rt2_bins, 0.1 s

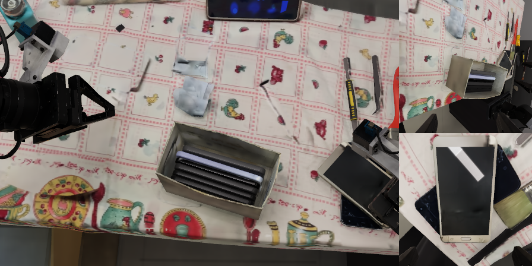R 202 -253 75, 10 13 -99, 74 -67 -1, 93. L 275 184 190, 17 -63 -76, 1 -77 64, 60. Camera 2 -2 861, 35 5 -94, 2 -100 -5

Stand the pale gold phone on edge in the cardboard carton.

0 128 128 126 128 128 128 3 128 128 128 128 128 128 95
